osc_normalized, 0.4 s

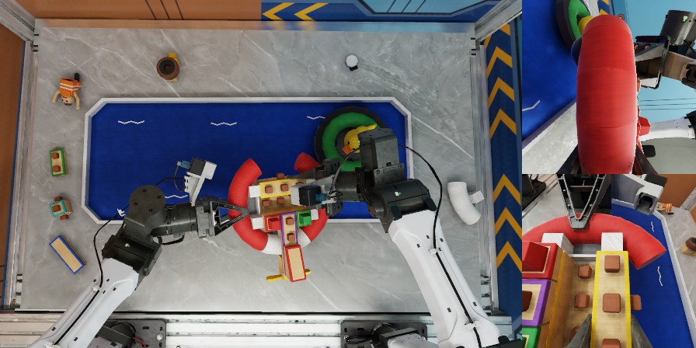R 345 -81 159, 2 86 -51, 97 10 21, 31. L 296 29 155, 14 -96 -24, -18 -27 95, 40. Camera 301 -10 860, 10 -1 -100, 1 -100 1

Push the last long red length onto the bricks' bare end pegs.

[0.004, -0.011, -0.003, -0.015, -0.003, -0.013, 0.99, -0.018, -0.021, -0.023, -0.035, 0.011, 0.010, 1.00]
